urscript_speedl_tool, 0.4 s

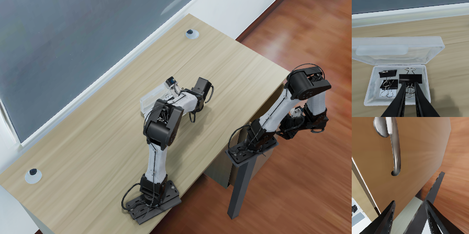R 431 1608 1027, -51 77 37, 59 63 -51, 60. L -13 1460 1058, -49 67 56, 76 1 65, 19. Camera 1553, 0 83 56, 100 0 0

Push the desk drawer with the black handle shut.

speedl(in_tool([0.000, -0.084, 0.069, -0.01, 0.00, 0.01]), a=5) # right
rq_move(95) # right
speedl(in_tool([-0.024, -0.001, 0.022, 0.00, 0.00, 0.00]), a=5) # left
rq_move(255) # left
